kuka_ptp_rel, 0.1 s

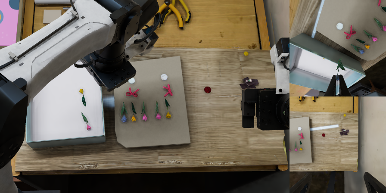R joints -12 69 62 -60 -5 -12, 271 -224 187, 38 8 -92, 22 -98 0, 94. L joints -40 107 85 -74 -2 14, 287 92 109, -7 8 -99, -67 -74 -1, 8. Camera 2 0 851, 34 1 -94, 18 -98 6

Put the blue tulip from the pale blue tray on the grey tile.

R: GRIP(94.6)
L: PTP_REL {A1 -3.18, A2 2.17, A3 1.93, A4 0.94, A5 0.67, A6 -12.99}
L: GRIP(3.4)
